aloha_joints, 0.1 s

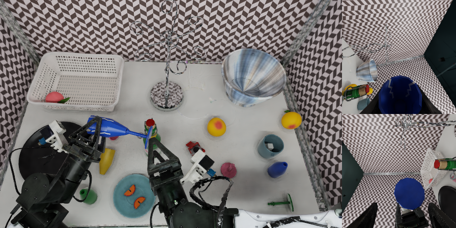R joints 86 74 52 24 65 88, 181 22 336, 94 35 0, 0 1 -100, 80. L joints -35 35 23 27 -8 -82, 252 159 329, 87 -44 24, -26 2 97, 47. Camera -12 4 851, 49 -4 -87, -2 -100 3
[-0.614, 0.611, 0.400, 0.470, -0.142, -1.433, 0.49, 1.494, 1.283, 0.906, 0.426, 1.132, 1.540, 0.84]

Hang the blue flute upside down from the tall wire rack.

[-0.617, 0.614, 0.398, 0.476, -0.149, -1.431, 0.03, 1.500, 1.295, 0.879, 0.441, 1.138, 1.527, 0.84]
